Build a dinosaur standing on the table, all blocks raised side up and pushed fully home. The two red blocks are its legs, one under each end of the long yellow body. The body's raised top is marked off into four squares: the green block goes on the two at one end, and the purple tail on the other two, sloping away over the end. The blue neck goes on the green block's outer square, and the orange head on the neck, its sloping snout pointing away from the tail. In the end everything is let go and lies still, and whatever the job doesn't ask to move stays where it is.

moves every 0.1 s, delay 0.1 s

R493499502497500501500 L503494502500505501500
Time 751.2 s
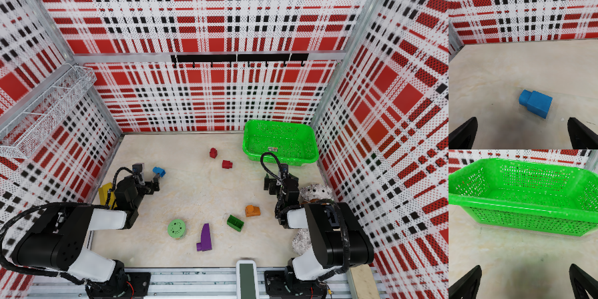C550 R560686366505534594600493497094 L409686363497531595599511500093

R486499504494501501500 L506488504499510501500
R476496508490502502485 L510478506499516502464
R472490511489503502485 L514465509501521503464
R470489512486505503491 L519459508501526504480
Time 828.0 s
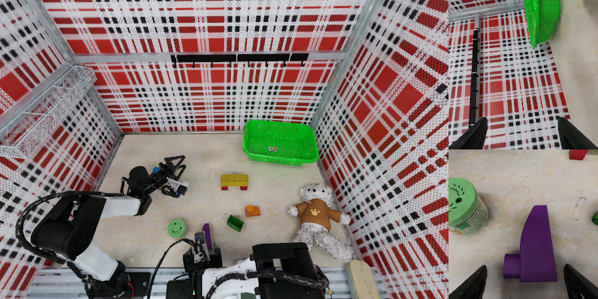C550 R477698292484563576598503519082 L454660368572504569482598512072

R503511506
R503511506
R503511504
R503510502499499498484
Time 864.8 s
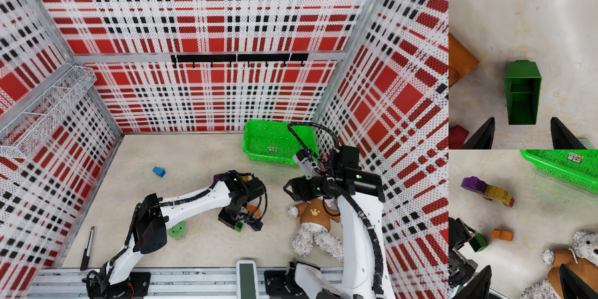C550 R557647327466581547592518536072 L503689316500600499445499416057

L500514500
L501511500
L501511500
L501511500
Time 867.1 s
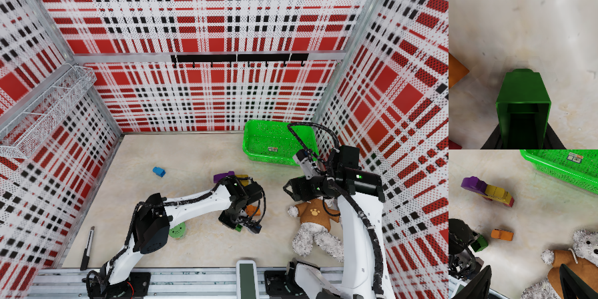C550 R557647328466581548592518536072 L503695316500600499445499417031

R472501517515485506485 L500447503503500492490
R463500518519481507491 L489452506504498488490
R459497520523479507500 L479459509504497485490
R455494520525477508500 L468465512505497481490
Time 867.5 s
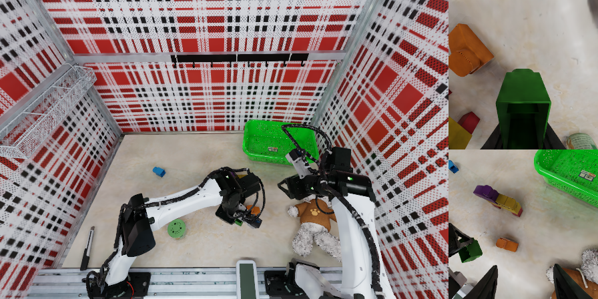C550 R549648332455574551586519548058 L501680317509599503446508416031

R456492520526477508500 L469466517506497477490
R455491519526477508500 L470468521508497473490
R454490518527477509500 L471468523509498470490
R452489516528477509500 L468468525509499468490
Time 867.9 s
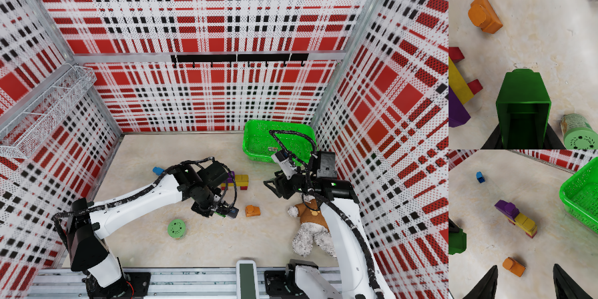C550 R537649337439560552572514568058 L484670321527596510454522414031

R451489515530476510500 L467464526510499466490
R451488514530477510500 L469463526511500466490
R452488513529477510500 L471464524512502467490
R453488512528478510500 L475465522511503469490
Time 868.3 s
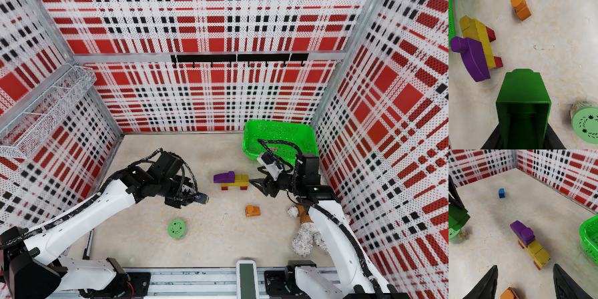C550 R522649340423542548554503584058 L466661328551583522472541413031

R454488509527478510500 L475467521511504470490
R454488506527478510500 L477468519511505472490
R454488503527478510500 L478469516510506473490
R455489500527479511500 L486473513510506476490
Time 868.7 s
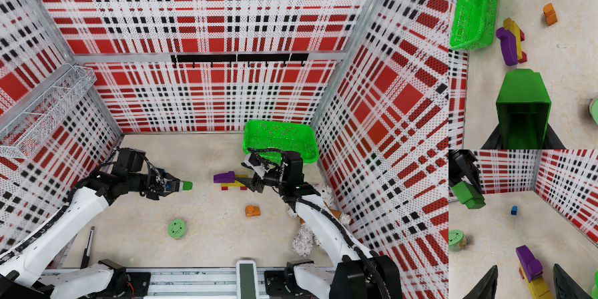C550 R510648343412527539538490592058 L454654335567567532487553416031

R457489497526479511500 L493477511509507479490
R458489495525480510500 L504485508507507484490
R459488492525480510500 L511489508506507488490
R459488488526480510500 L513493507504506491490
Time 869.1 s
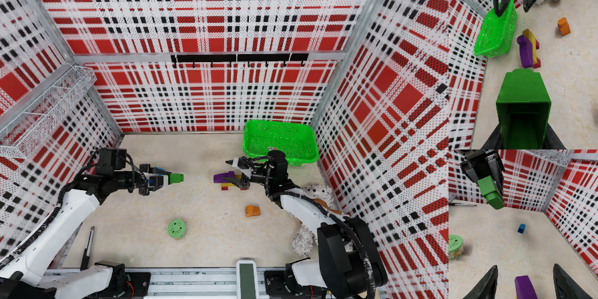C550 R495648344403511522518471594058 L448649339578551536498560420031

R459485486527480511500 L512497506503504494490
R462482483527480511500 L510499505501503495490
R465481479526481511500 L508501504499502496490
R469482481521485510500 L507501503499502496490
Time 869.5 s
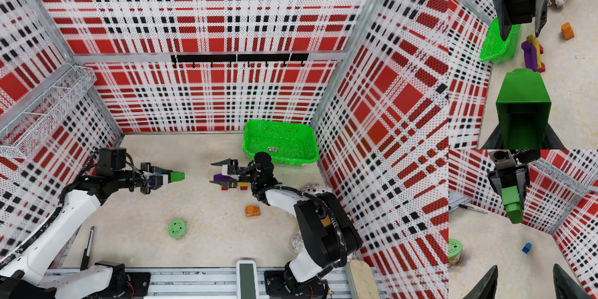C550 R482648341400501502502454589058 L449647340580547537498564423031

R470485484516489508500 L507501503499502496490
R474488490511494505500 L507501503499503496490
R478491494506498504500 L506501502499502497490
R486495497504500502500 L504500501
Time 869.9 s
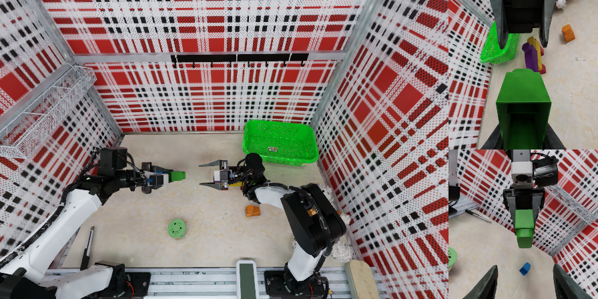C550 R473644337401495489494442581058 L450648341582546536499563422031

R491500499 L502499500
R495501502501502501500
R496501502
R496501502
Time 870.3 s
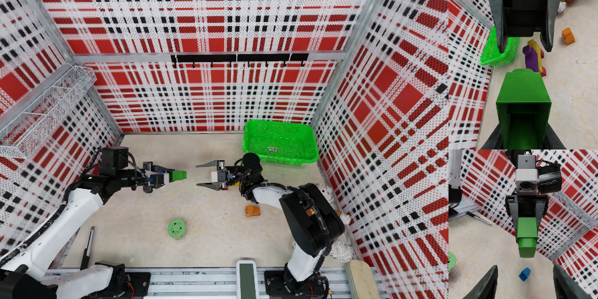C550 R472643335401494487493440580058 L451647341583544535499563422031

R496501502501503501500
R496501502
R497501501
hold
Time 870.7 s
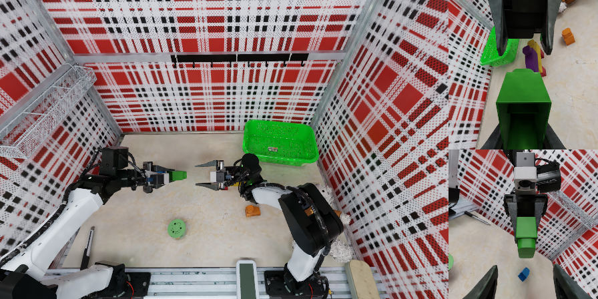C550 R471644336401494489495440580058 L451647341583544535499563422031

hold
hold
hold
R500502499
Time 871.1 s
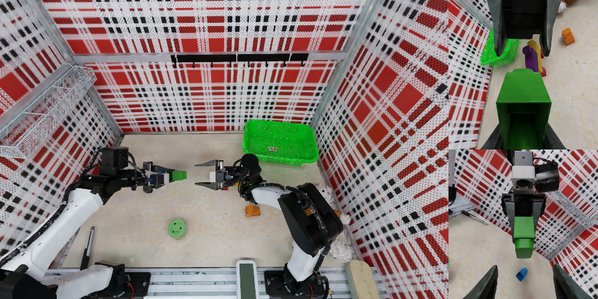C550 R470643336401493490496439579058 L451648341583544535499563422031

R500502499
R500502499
R500502499
R501502499
R501502499
R494500498
R488498497499500498500
R483496496498501497500
R483493498498502497500
R488488502500502498500
R490486504
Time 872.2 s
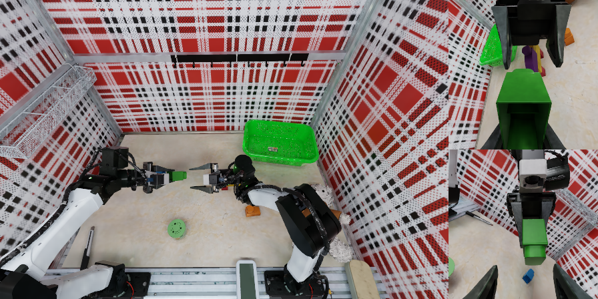C550 R466646334401496489493442581058 L451648341583544535499563422031

R492485504502502501500
R491485502502502501500
R492486501
R491487502
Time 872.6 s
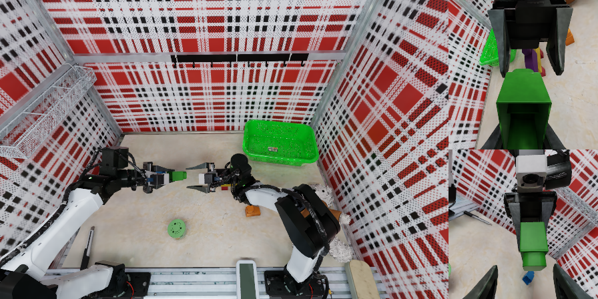C550 R463645334401498490493443582058 L451648341583544535499563422031

R491487503
R491487503503501502500
R494489503
R497492504
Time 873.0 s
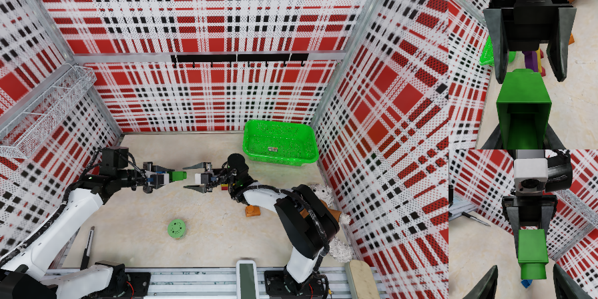C550 R460644333400497490494442581058 L451648341583544535499563422031

R498492504
R498492504
R499492503
R499493503
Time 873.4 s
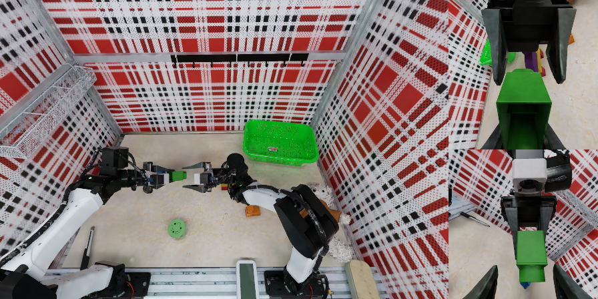C550 R460643334400497491494441581058 L451648341583544535499563422031

R500496502
R500498501
hold
hold
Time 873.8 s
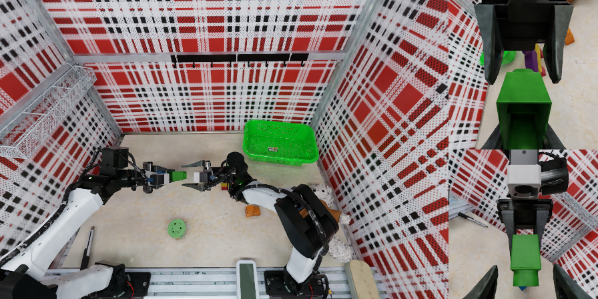C550 R459642334400496491495440580058 L451648341583544535499563422031

hold
R497499500
R494499499
R494499499
R492500498
R492501499
R492501500
